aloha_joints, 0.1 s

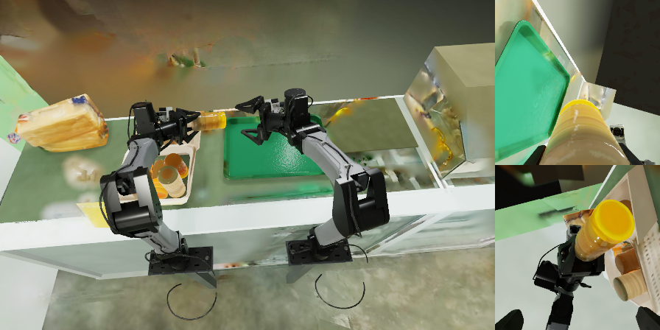R joints 14 84 60 1 -51 84, 363 -3 263, 39 89 -24, -28 -13 -95, 92. L joints 9 91 61 -6 57 -66, 416 153 205, 56 -76 -34, 30 -19 93, 54. Camera -175 2 897, 50 -1 -86, -6 -100 -2
[0.155, 1.585, 1.065, -0.108, 0.998, -1.154, 0.58, 0.239, 1.458, 1.056, 0.011, -0.885, 1.458, 1.00]

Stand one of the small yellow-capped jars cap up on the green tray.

[0.162, 1.539, 0.931, 0.328, 1.172, -1.468, 0.46, 0.238, 1.455, 1.067, 0.013, -0.886, 1.458, 1.00]
